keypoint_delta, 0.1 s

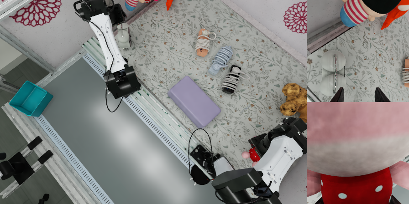R 445 756 -30, 19 93 -31, 28 -35 -89, 64. L -142 638 548, 32 74 59, 91 -41 3, 40. Camera 863, 0 97 25, 100 0 0

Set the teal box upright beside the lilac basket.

R499488499511487466489516538 L484491489467517505474507489
